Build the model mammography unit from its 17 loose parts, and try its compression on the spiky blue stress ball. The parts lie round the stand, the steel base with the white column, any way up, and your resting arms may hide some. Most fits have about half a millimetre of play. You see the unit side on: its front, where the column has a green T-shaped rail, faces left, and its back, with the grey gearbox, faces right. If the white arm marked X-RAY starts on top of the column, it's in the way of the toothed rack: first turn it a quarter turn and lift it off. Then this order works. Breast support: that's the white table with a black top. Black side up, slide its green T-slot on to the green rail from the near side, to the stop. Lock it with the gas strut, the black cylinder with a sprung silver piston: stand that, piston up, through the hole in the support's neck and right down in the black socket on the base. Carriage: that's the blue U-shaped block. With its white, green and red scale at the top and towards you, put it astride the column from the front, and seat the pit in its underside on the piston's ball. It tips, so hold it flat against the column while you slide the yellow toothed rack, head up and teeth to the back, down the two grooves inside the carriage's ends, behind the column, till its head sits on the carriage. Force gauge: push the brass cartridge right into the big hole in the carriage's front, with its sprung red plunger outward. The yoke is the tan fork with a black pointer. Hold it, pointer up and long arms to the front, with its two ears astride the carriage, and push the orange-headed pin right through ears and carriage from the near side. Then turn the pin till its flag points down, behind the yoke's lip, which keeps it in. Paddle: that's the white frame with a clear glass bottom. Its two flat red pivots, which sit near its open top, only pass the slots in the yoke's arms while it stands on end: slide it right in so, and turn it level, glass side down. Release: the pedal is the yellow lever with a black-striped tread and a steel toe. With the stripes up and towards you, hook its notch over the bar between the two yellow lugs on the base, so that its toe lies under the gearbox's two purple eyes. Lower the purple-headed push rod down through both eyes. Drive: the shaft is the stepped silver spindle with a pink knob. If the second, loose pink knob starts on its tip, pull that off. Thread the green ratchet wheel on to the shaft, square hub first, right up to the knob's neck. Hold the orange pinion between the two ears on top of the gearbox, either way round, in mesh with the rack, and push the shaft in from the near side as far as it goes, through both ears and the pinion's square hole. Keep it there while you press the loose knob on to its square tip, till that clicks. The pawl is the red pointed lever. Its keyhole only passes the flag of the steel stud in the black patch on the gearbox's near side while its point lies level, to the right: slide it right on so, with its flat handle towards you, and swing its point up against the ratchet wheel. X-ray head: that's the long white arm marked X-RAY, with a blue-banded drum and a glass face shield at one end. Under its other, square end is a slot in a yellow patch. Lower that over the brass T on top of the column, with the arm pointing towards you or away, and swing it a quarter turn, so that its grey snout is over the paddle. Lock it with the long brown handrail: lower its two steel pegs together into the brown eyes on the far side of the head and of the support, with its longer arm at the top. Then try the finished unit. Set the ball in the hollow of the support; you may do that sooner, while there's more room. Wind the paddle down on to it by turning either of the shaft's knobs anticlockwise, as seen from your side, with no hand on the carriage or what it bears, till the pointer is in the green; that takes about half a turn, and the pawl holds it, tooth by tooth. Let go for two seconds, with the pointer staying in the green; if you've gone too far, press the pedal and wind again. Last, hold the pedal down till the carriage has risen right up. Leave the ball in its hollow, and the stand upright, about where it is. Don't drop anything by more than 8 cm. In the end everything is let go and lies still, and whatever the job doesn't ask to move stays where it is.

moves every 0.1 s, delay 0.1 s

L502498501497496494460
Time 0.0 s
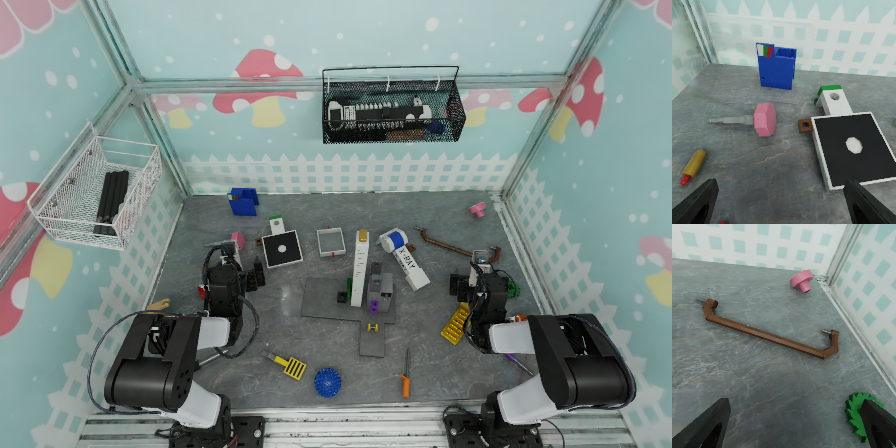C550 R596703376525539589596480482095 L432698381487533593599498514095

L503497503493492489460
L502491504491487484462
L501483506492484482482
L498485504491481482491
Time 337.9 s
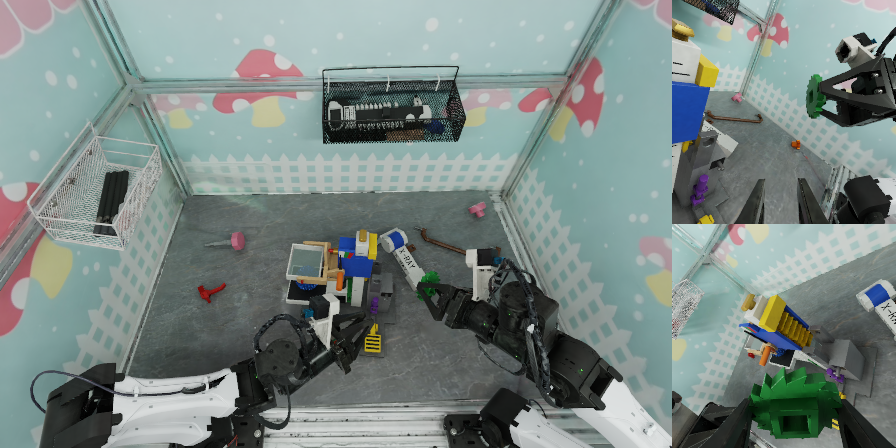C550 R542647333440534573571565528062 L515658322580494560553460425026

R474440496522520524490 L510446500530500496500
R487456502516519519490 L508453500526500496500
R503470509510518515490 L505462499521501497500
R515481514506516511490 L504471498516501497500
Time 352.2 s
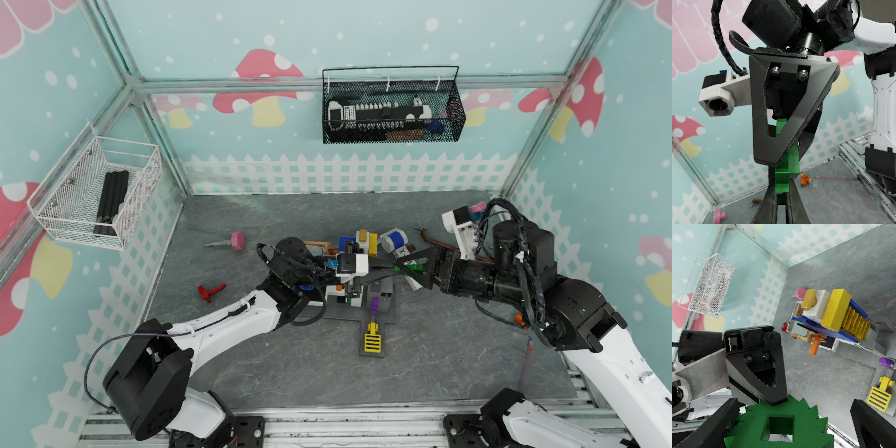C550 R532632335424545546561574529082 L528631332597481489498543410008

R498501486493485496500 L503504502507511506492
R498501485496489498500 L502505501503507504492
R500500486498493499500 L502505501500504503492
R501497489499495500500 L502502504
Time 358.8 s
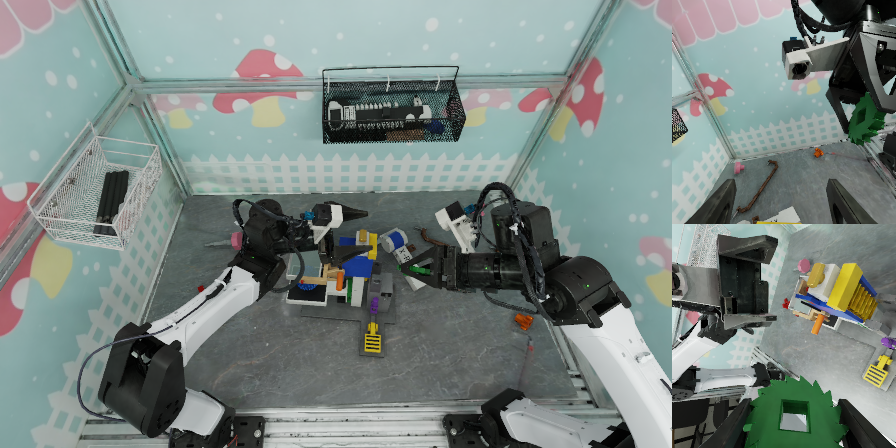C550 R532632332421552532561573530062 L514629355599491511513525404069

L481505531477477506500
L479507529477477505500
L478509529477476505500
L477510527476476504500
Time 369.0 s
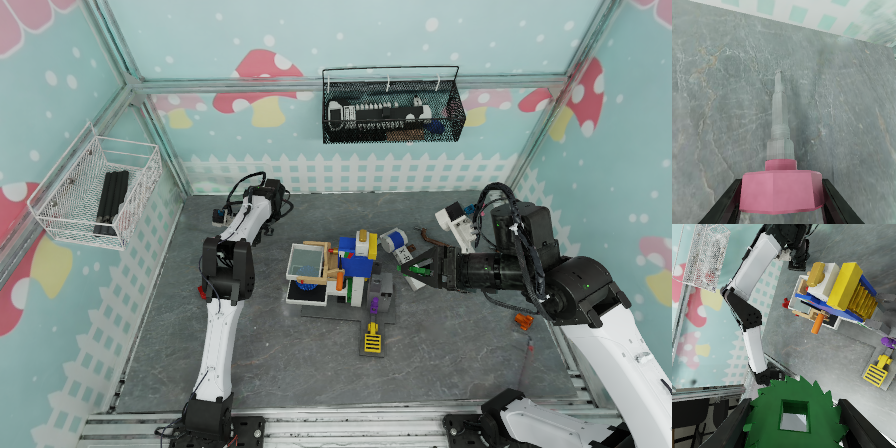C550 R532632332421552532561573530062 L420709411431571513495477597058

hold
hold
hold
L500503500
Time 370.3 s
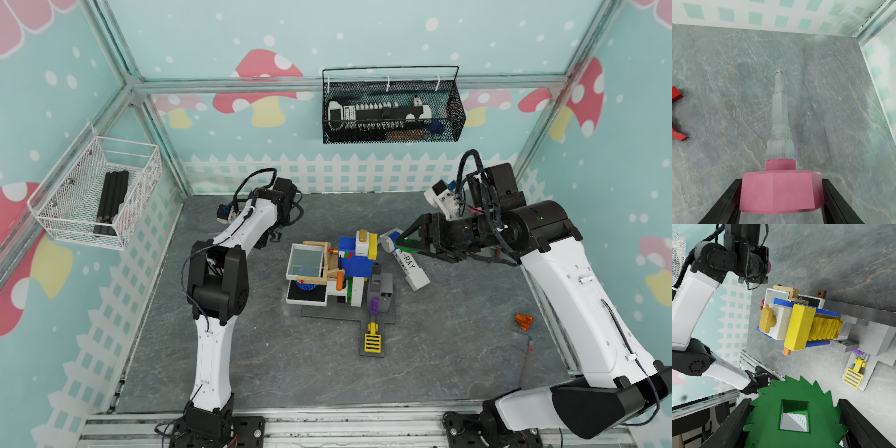C550 R534639352428565525570570517062 L432693400434570527514477596058

R503514518492497499490 L525488493500512499490
R502516528491497499490 L530481488500514499490
R501514521493498499490 L524484493501511498490
R500516519493497500490 L525481493502512498490
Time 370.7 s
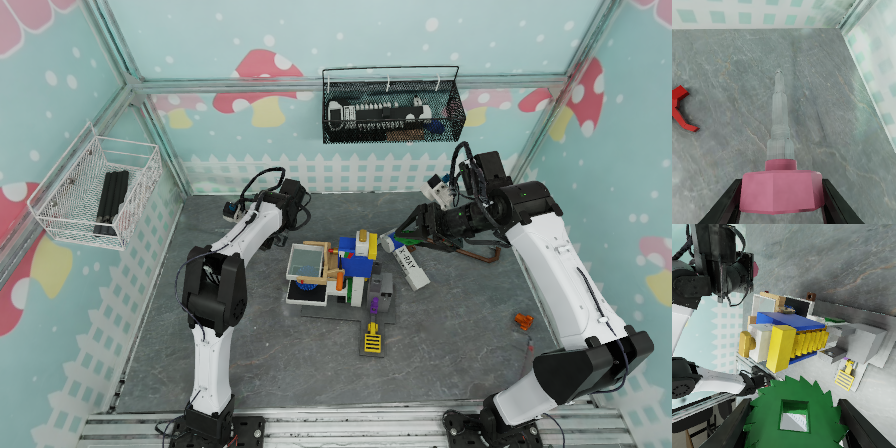C550 R536644360430569519571569512062 L439687397437570535525476594058

R500518518493497501490 L525482492501512499490
R500521525493497501490 L529481488500514499490
R500518519494498501490 L522486493500511499490
R500522516493497501490 L524485490501511499490
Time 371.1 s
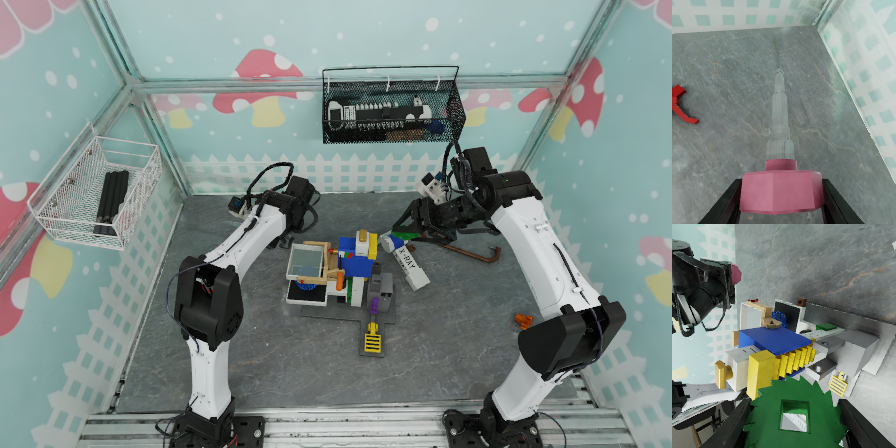C550 R536651368431571514572569509062 L446678394442568544535472589058

R501523514494497502490 L524484488500512499490
R502530518493497502490 L528481485501514500490
R501524514494497502490 L522486490501511499490
R500523507495497502490 L523485489501511499490
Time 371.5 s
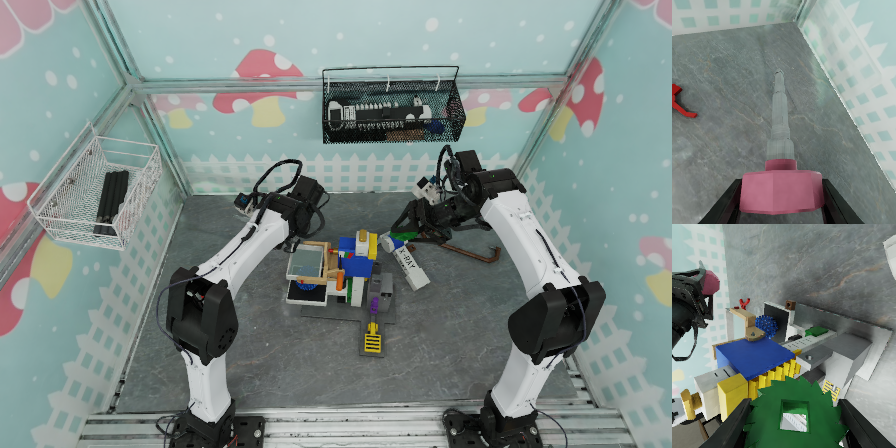C550 R537659373431572509572569506062 L453670389448567553544468584058

R499522500495497502490 L523484488500512500490
R500526497495497502490 L527481484500514500490
R501521498495498502490 L521487488500511500490
R500512499497499502490 L522486486500512500490
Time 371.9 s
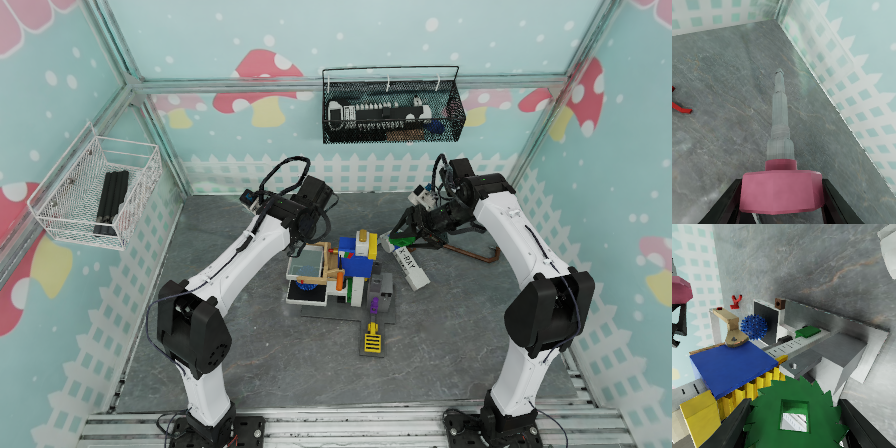C550 R537667373431572504572569505062 L460662385454565560552465578058

R499504501498499503490 L523486485500513500490
R499503500498499502490 L527483481500515500490
R499503499497499502490 L522488486500512500490
R499503498497499502490 L523488484500513499490
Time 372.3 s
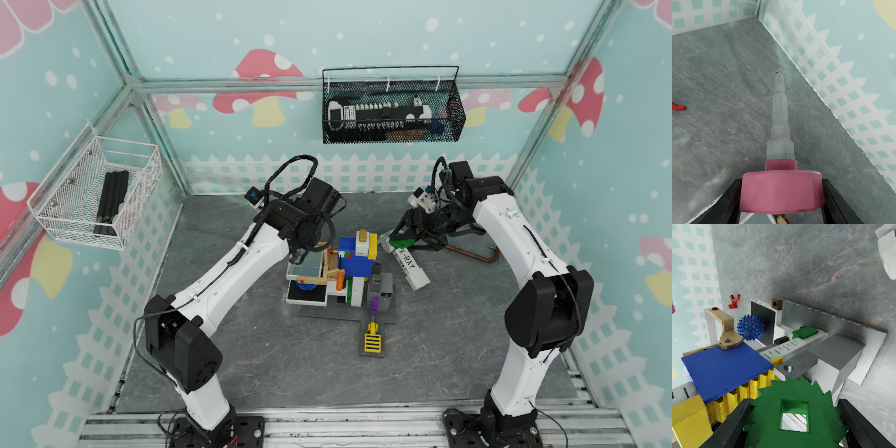C550 R537668374431572504572569505062 L466655379462563568560462570058

R499504498497499502490 L524488483499514499490
R500503498497500501490 L528486479499517499490
R500503498 L533484475500519498490
R500502498 L535484473500520497490
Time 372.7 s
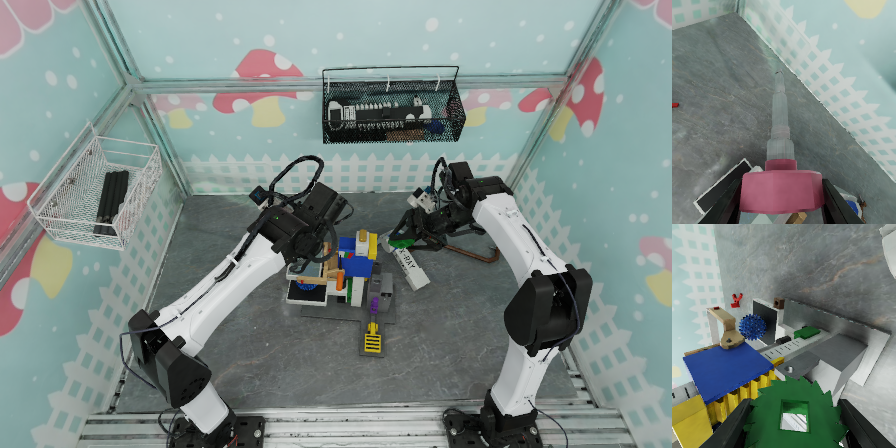C550 R537668374429571503571570505062 L472648373471562573568459561057

R500501498 L532488475499519498490
L533493474499519498490
L534497473500519498490
L536498472500519498490
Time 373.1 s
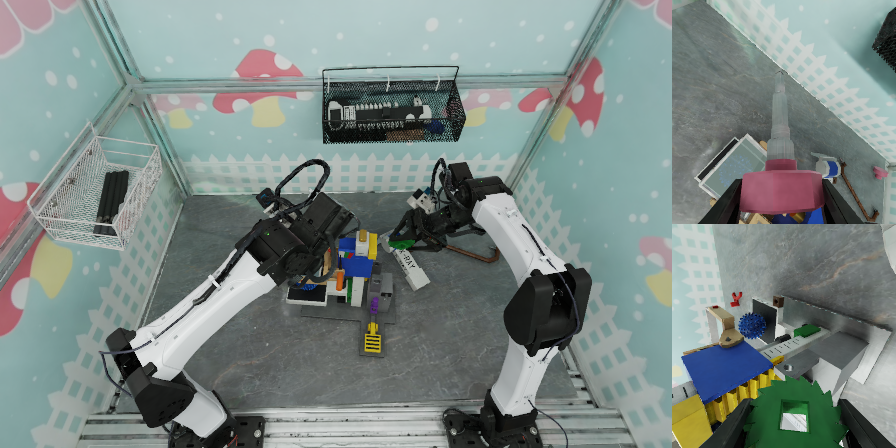C550 R537669374429571502571570504062 L480641363487560579576456547057

L536496471503518497490
L535493471505516495490
L534493469507515495490
L534490470510513494490
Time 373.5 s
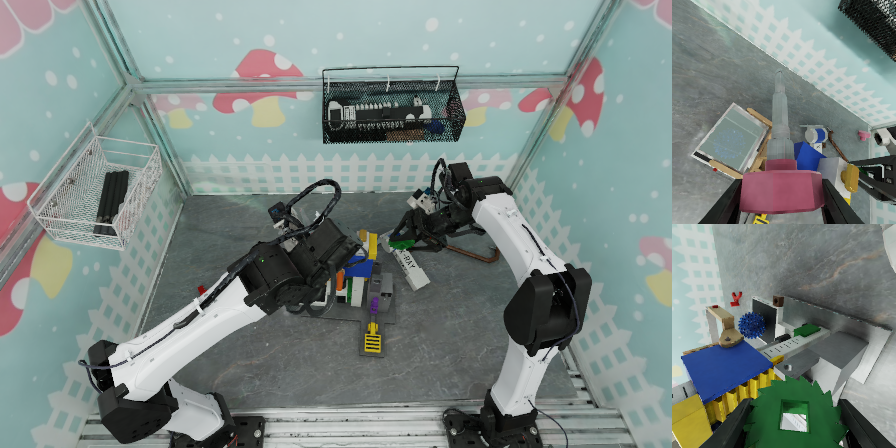C550 R537669373429571502571570504062 L489639351503559581583453531057

L533488471513512494490
L531488474513510493490
L535492479513509494490
L541497483513508496490
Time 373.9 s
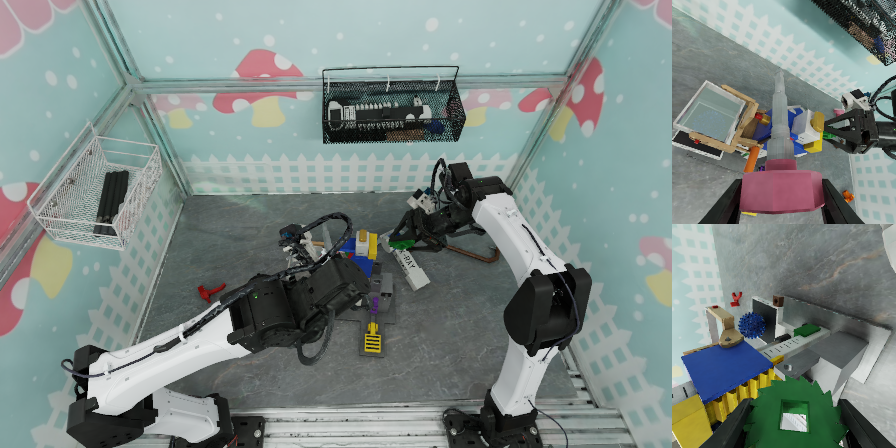C550 R537669373429571502571570504062 L497637339518550585584448513057

L545501485513507497490
L548510491511506500490
L549517498509505502490
L551524501507505504490
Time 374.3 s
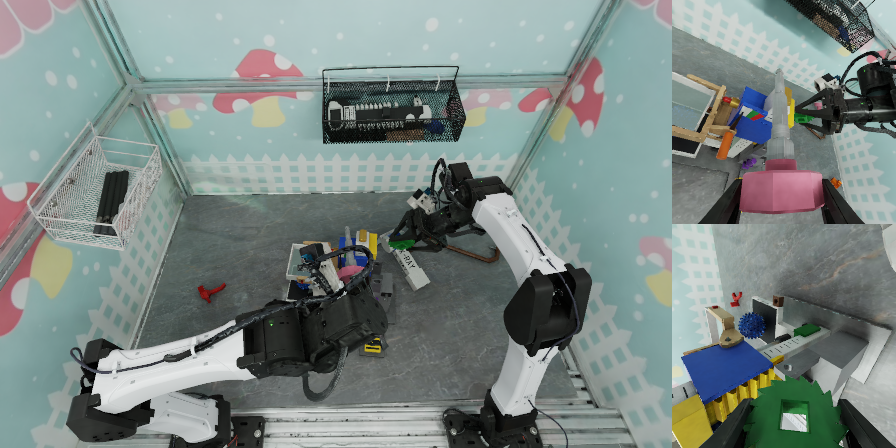C550 R537669373429571502571570503062 L507638332526541587584446500057

L549529504506504505490
L547531505505504505490
L544533507504504505490
L534523506503503503490
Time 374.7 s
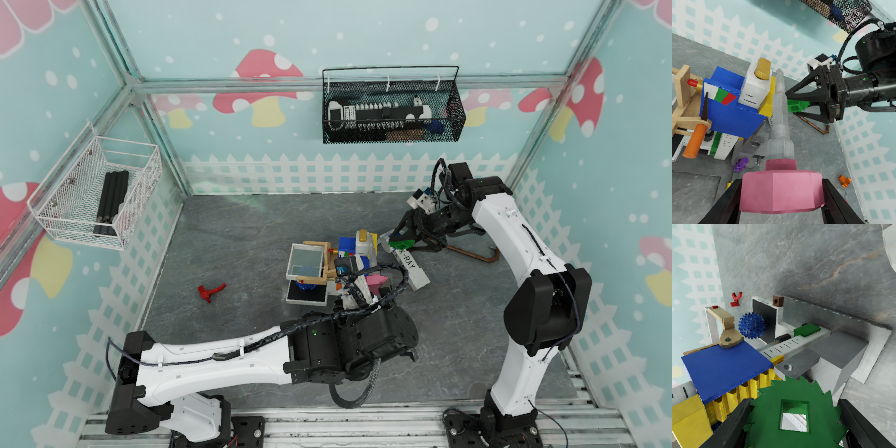C550 R537669373429571502571570503062 L519647333526540588588453495057

L531526507503503503490
L531530509502503504490
L533537511502503506490
L530533509501503505490
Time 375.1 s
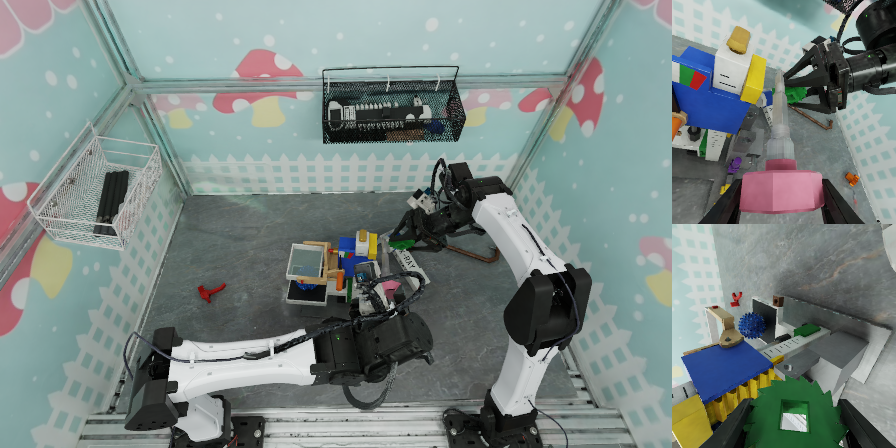C550 R537669373429571502571570503062 L526654334526539588590458492057

L525530509501503504490
L521524509501503502490
L521524508500503502490
L520526507500503503490
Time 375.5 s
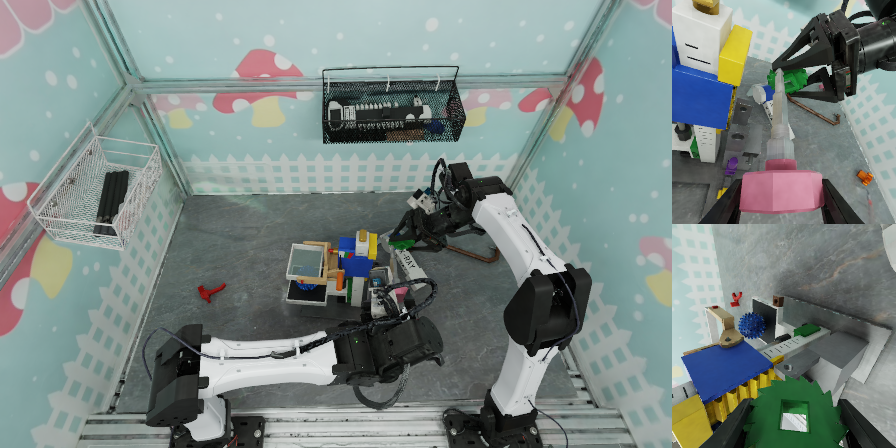C550 R537669373429571502571570503062 L530661336525539588592463491057

L519525506499503503490
L517523505499503502490
L516521505499503502490
L516521504499503502490
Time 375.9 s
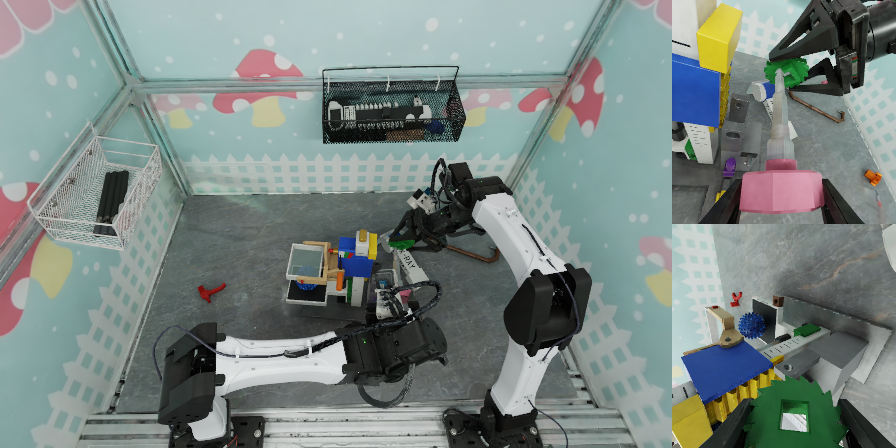C550 R537669373429571502571570503062 L532665338524540589593466490057

L516522504499503502490
L516522504499503502490
L514520504499503501490
L512517504499503501490
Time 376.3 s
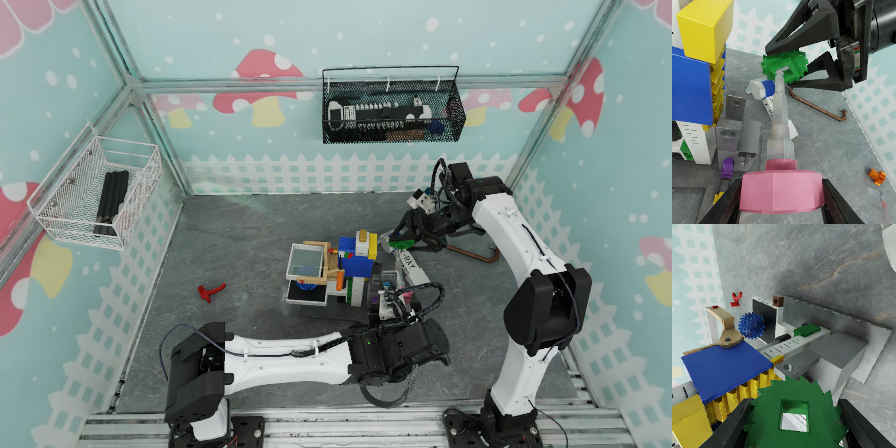C550 R537669373429571502571570503062 L534667338524540589594467490057

L511515503498503500490
L512514503498503500490
L512514502498503500490
L511514502
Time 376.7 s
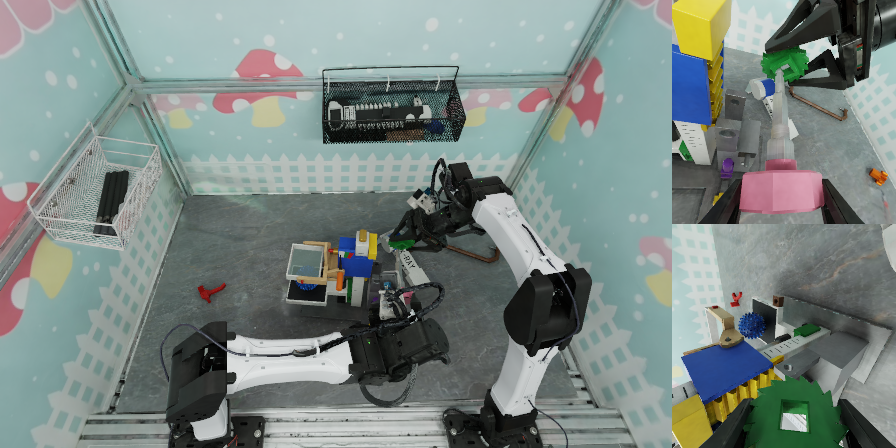C550 R537669373429571502571570503062 L534668338524540588594467489057

L510512502
L506508501
L504503500
hold
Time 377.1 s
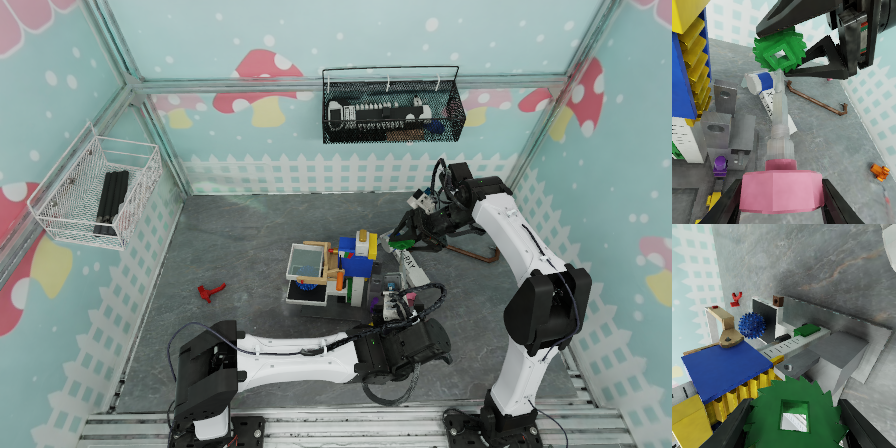C550 R537669373429571502571570503062 L536671339526542587594468488057

hold
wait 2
R499500497
R499500494
R499500495
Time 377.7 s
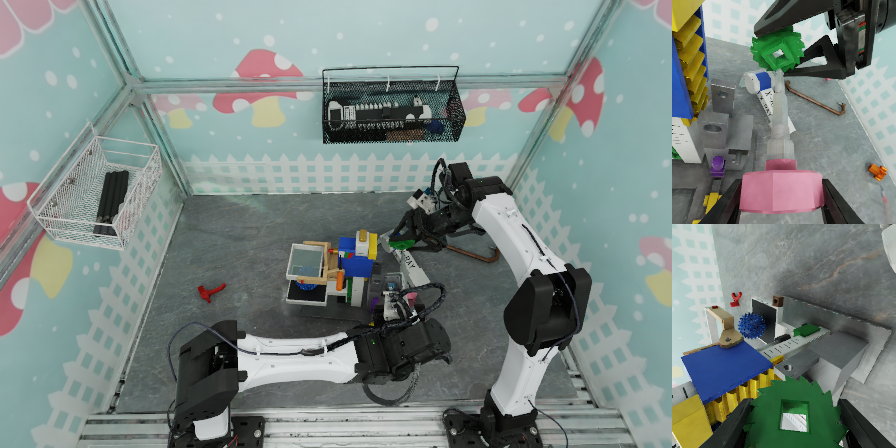C550 R537669373430571502571570503062 L537671339526541587594467488057

R500498493
R500494492
R500493492
R499492494
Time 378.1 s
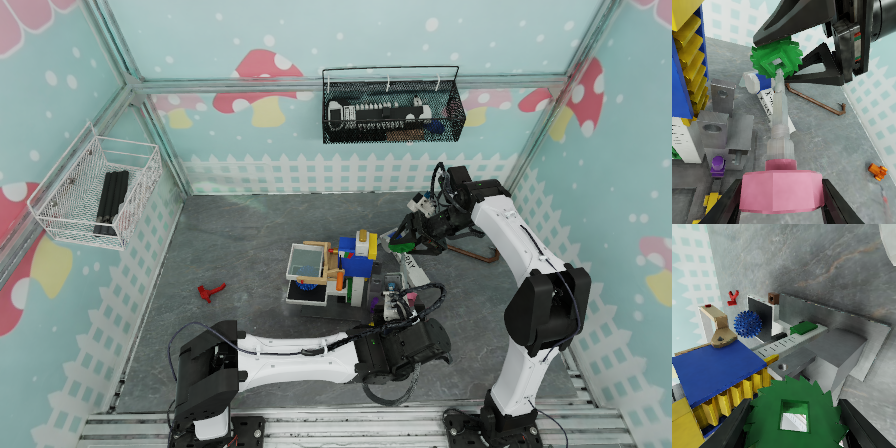C550 R538671372430571501571570502062 L537671339526541587594467488057

R499491496
R499493496
R499493496
R499493496
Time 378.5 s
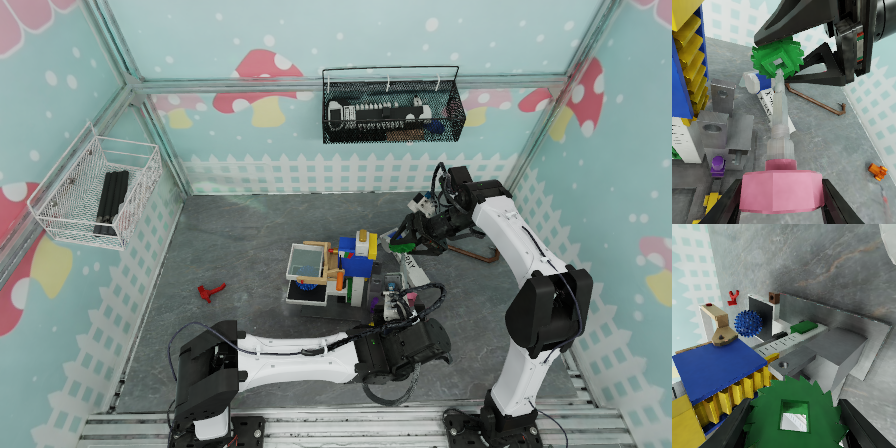C550 R538670372430571501571570502062 L537671339526541587594467488057

R499493496
R499495497
R499499499
hold
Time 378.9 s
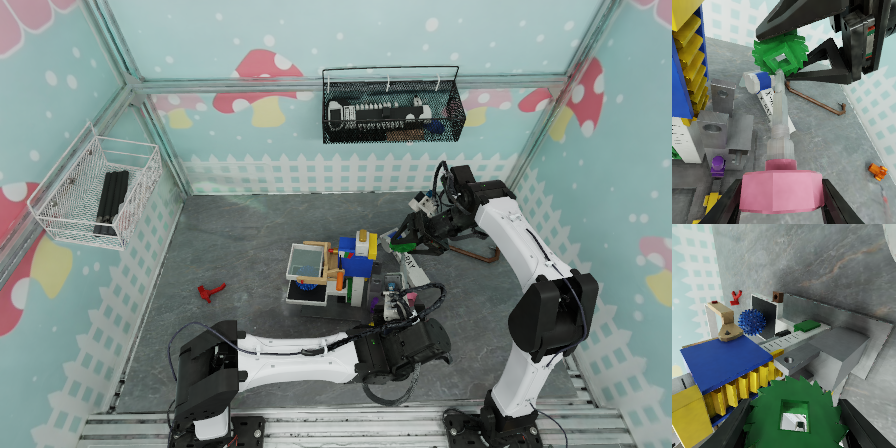C550 R538668371430571503571570503062 L537671339526541587594467488057

R499502500
R499502500
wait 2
R500502501
R500503501
R500502501
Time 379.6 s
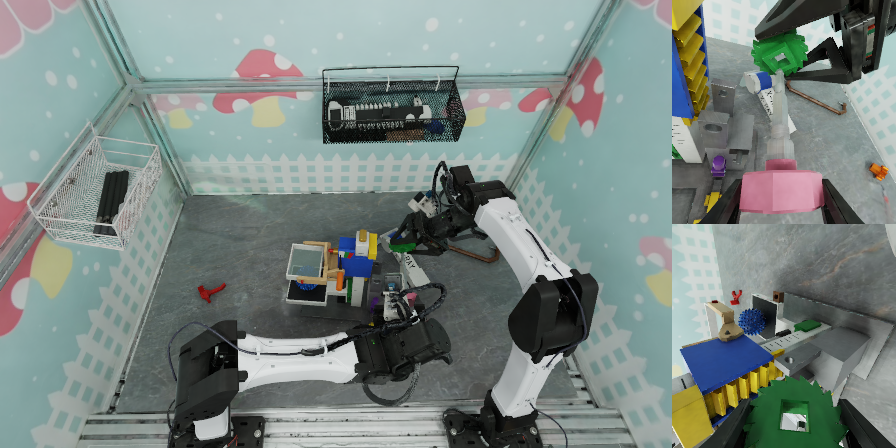C550 R537668371429571503571570503062 L537672339526542587594467488057

R500502501
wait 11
R500501499
R499501497
R499501495
R499500493
R498498487
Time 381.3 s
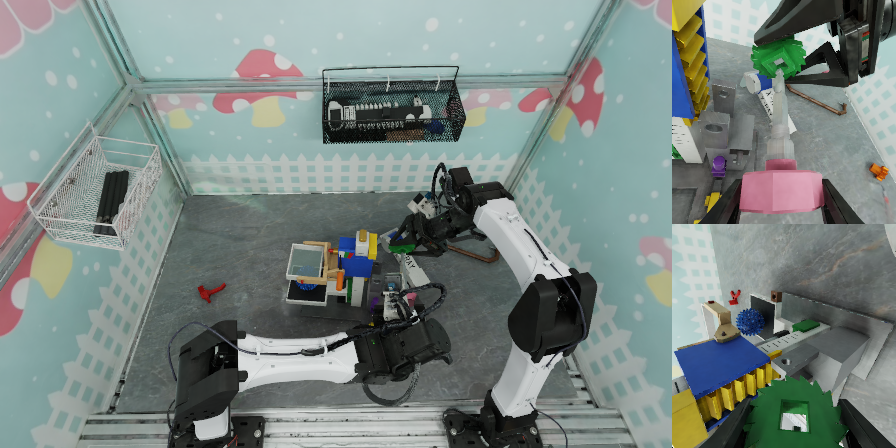C550 R537670371430571502571570502062 L536672339526542587594468488057

R498496482
R498494477
R498492475503500501490 L501498500
R498491484504500501490 L501498500
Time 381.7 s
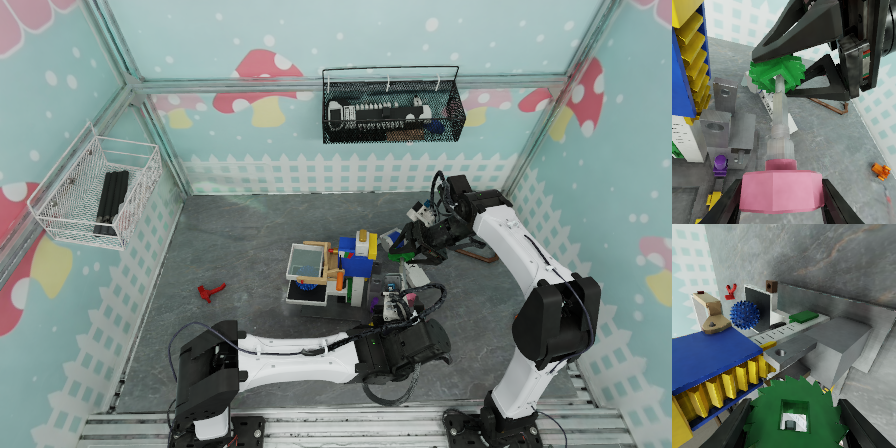C550 R537672366430571500571570501062 L536672339525542587594468488057

R499491487504500501490 L501497501
R499493488503500501490 L501498501
R499494486 L501498500
R499492488 L501498500
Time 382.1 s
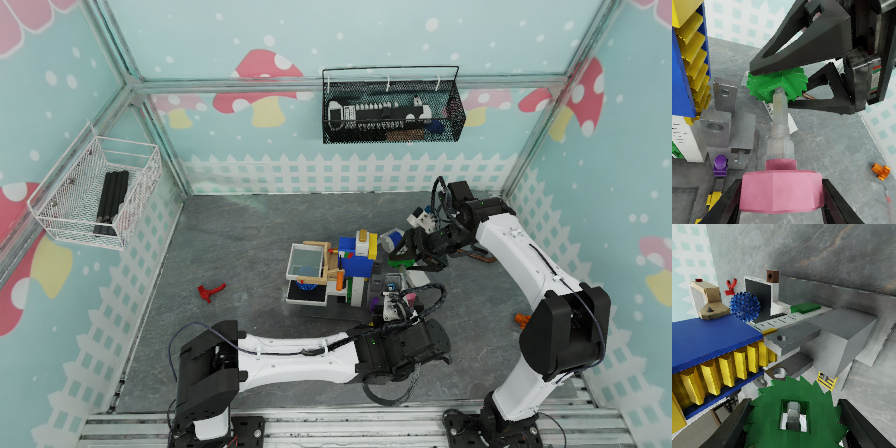C550 R536672362430571501571570501062 L536672339525542587594468488057

R499492489503500501490 L501498500
R499493489503500501490
R499494488
R499494487
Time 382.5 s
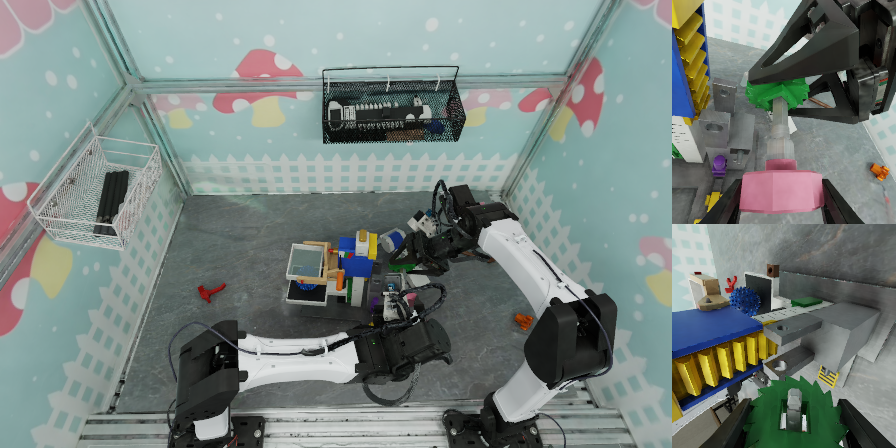C550 R536672359429571501571571501062 L536672339525542587594468488057

R499494489
R499494492
R499493495
R500494496
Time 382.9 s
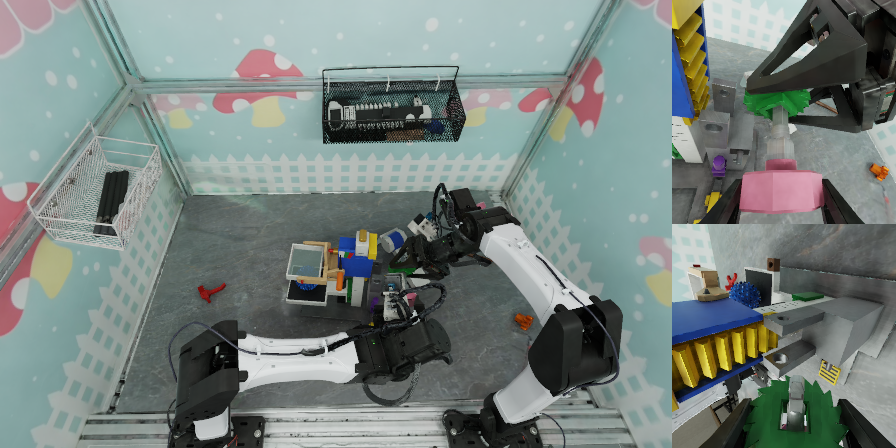C550 R536672357429571501571571502062 L536672339526542587594467488057

R500493496
R500493496
R500494496
R500496497
R500498499
